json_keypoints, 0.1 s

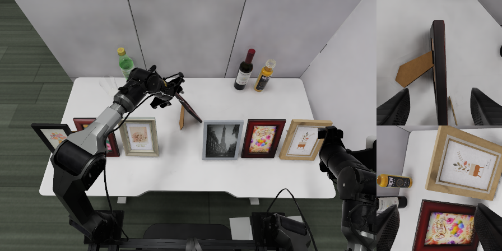R 229 -393 292, 69 -25 -68, -73 -23 -65, 71. L 434 62 215, 36 -32 -88, 51 -72 47, 57. Camera 3 -5 848, 44 2 -90, 3 -100 -1
{"right": {"points": [146.1, -363.0, 373.5, 261.7, -382.4, 321.3, 195.5, -403.3, 262.1]}, "left": {"points": [391.4, 99.7, 320.1, 453.9, 34.1, 232.5, 414.2, 89.6, 196.6]}}

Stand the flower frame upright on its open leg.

{"right": {"points": [146.1, -363.0, 373.5, 262.0, -382.3, 321.5, 195.3, -403.3, 261.8]}, "left": {"points": [397.4, 92.0, 302.6, 460.9, 28.0, 214.8, 421.1, 81.4, 179.5]}}
